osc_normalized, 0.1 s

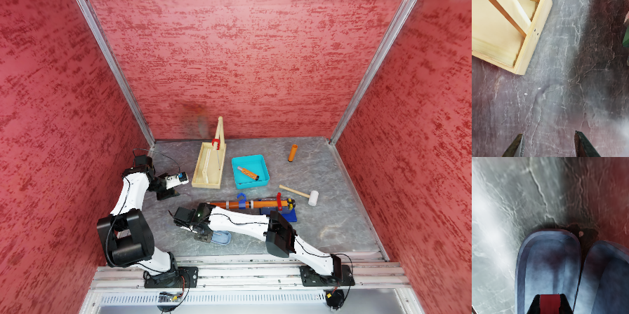R 165 177 52, 18 6 -98, 97 -18 17, 14. L 320 321 134, 29 -38 -88, -94 -30 -18, 41. Camera -116 51 888, 64 0 -77, -1 -100 0

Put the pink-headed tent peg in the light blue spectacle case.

[0.002, 0.005, -0.003, 0.006, -0.002, 0.000, 0.39, 0.000, 0.000, 0.000, 0.000, 0.000, 0.000, 0.10]
